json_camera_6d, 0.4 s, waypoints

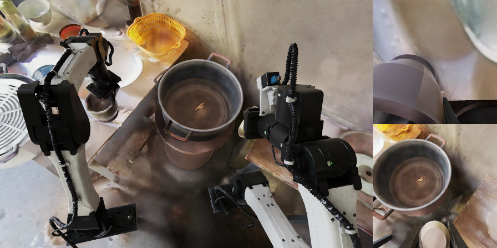R 175 -28 538, -11 -34 93, 99 -8 9, 33. L -284 -100 764, -6 44 90, 58 -72 39, 21. Camera 727, 5 -42 -91
{"right": {"position": [0.175, -0.028, 0.538], "rotation": [-0.043, -0.938, -0.344, 0.993, -0.079, 0.091], "gripper": 0.033}, "left": {"position": [-0.284, -0.100, 0.764], "rotation": [-0.812, -0.544, 0.214, 0.582, -0.716, 0.386], "gripper": 0.021}}

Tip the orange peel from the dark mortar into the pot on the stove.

{"right": {"position": [0.175, -0.028, 0.538], "rotation": [-0.043, -0.938, -0.343, 0.993, -0.079, 0.090], "gripper": 0.000}, "left": {"position": [-0.284, -0.101, 0.773], "rotation": [-0.815, -0.539, 0.212, 0.577, -0.725, 0.377], "gripper": 0.042}}
